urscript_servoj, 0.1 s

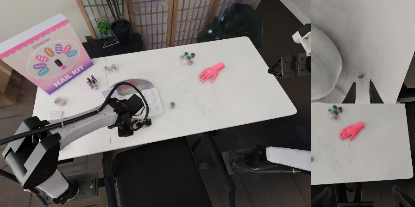R joints -14 76 100 -85 -6 -10, 269 -445 326, 49 0 -87, -2 -100 -1, 92. L joints -49 111 72 -53 1 41, 221 145 24, -2 1 -100, -100 0 2, 19. Camera 14 39 724, 43 -6 -90, -14 -99 0
servoj([-0.2414, 1.3341, 1.7412, -1.4879, -0.1080, -0.1822]) # right
rq_move(0) # right
servoj([-0.8589, 1.9425, 1.2550, -0.9177, 0.0138, 0.7184]) # left
rq_move(202) # left

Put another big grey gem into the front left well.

servoj([-0.8583, 1.9302, 1.2513, -0.9134, 0.0059, 0.7176]) # left
rq_move(203) # left
